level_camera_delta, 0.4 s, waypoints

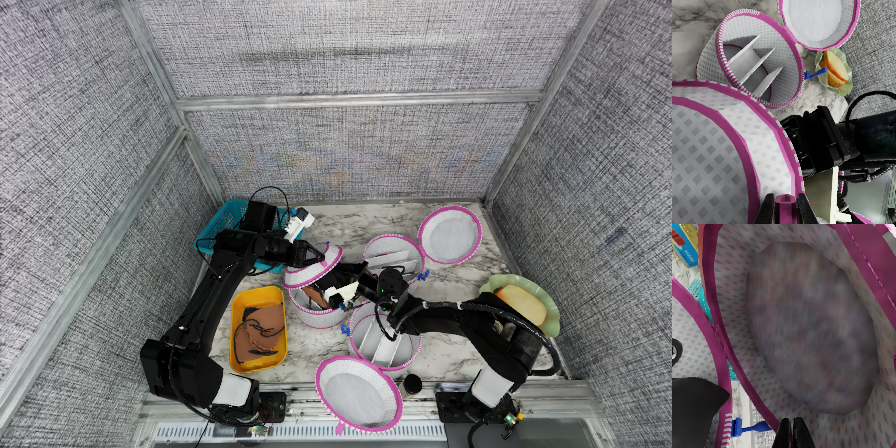R -23 691 422, -83 0 56, 16 -96 22, 0. L -61 618 405, 82 54 17, 54 -66 -53, 11. Camera 903, -2 77 64, 100 2 0

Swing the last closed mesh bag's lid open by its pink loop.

R481490519512498504500 L499493496499502498519
